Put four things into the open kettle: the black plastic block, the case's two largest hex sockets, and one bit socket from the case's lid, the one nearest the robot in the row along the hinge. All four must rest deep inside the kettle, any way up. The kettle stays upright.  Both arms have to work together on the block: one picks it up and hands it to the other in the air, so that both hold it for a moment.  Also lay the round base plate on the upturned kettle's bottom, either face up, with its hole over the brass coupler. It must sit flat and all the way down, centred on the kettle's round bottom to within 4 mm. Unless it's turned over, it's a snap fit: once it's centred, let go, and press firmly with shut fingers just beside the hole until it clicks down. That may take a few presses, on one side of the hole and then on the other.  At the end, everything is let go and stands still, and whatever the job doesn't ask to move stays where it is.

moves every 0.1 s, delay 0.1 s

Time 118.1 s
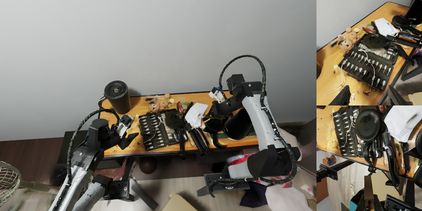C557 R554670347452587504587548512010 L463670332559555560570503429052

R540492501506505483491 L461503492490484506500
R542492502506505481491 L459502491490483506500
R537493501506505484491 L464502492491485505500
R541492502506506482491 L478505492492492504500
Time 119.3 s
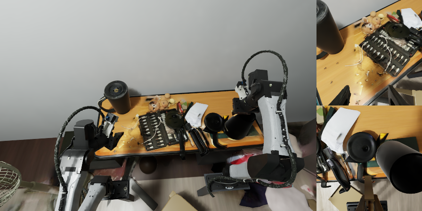C557 R589666353498597523600503497010 L447669330539565566585502447052

R535498507498503497490
R527501505497501498490
R524502503497500499491
R523503503497501500490
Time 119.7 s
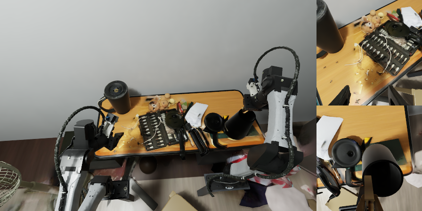C557 R600666355502598522600500492010 L447669330539565565585502447052

R520506501496502500491
R510512499495500501491
R507516499494499501491
R505524498492499501491
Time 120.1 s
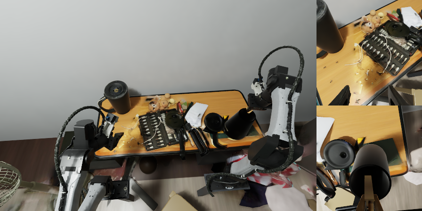C557 R605669356502598519599500490010 L447669330539565565585502447052

R504530497491499501491
R503532497491500500491
R503521498494500500491
R503516499496500499491
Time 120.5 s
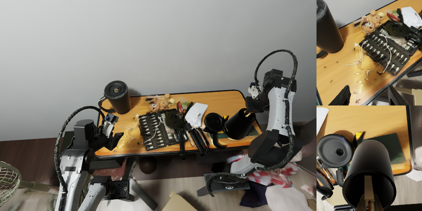C557 R606676356500599511600501490010 L447669330539565565585502447052

R502515499496500499491
R501517497495500500491
R501516498495500500491
R501515498496500500491
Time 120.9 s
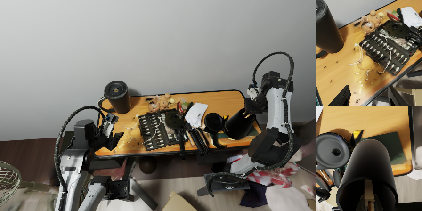C557 R606680356501600509600500491010 L447669330539565565585502447052

R500514498496500500491
R500514497496500500491
R500512497496500500491
R500510497496500500491
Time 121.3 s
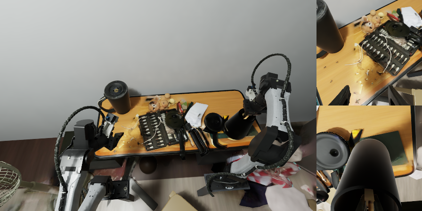C557 R606683356501600507600500491010 L447669330539565565585502447052

R500508497496500501491
R499506497497500501491
R499506496497500501491
R499505496497500500491
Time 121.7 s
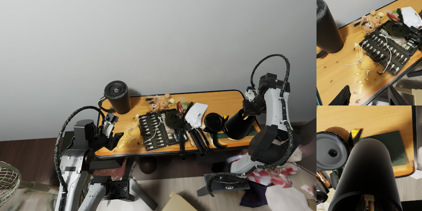C557 R606684356501600506600500491010 L447669330539565565585502447052

R499505496497500501491
R499504496
R499503497
R500502498
hold
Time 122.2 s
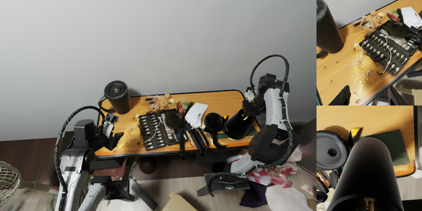C557 R606685356501600505600500491010 L447669330539565565585502447052

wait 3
R500500499499501500517
R500500499499501500517
R500500499500500500513
hold
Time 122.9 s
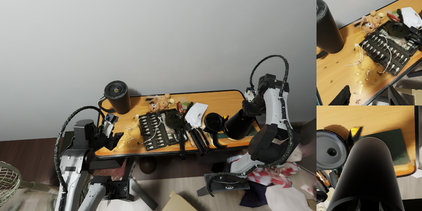C557 R606685356500600504600500491026 L447669330539565565585502447052

hold
hold
hold
hold
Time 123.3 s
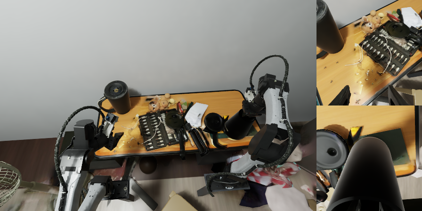C557 R606685356500600504600500491026 L447669330539565565585502447052

R500478500504500499500
R500458501507500499500
R498453501509500499500
R495459501509500499500
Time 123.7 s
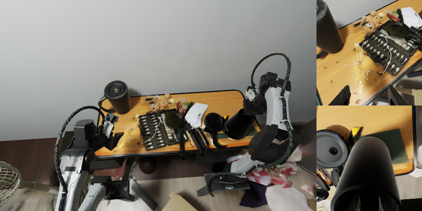C557 R607680356501600507600499491026 L447669330539565565585502447052

R489474495505499501500
R487482496503499501500
R479484498503498501500
R470485499504496501500
